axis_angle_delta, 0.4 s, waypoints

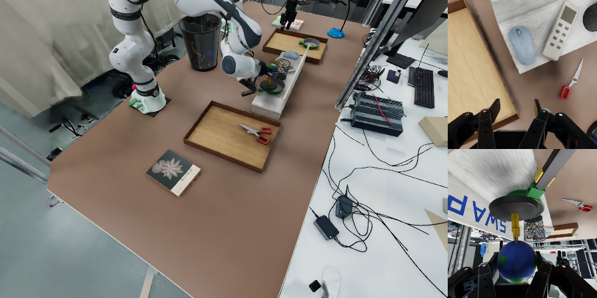R 587 -192 231, 28 83 -48, -95 32 0, 64. L 480 327 204, -4 -16 -99, -32 -93 17, 62. Camera 839 -1129 866, -29 49 -82, 87 49 -1

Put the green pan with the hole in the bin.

right position: 4.0 -4.1 -1.7; rotation: 0.35 -0.26 -0.90 12.0; gripper: 2.4
left position: 2.6 6.7 -2.7; rotation: 0.30 0.04 0.95 9.7; gripper: 6.2
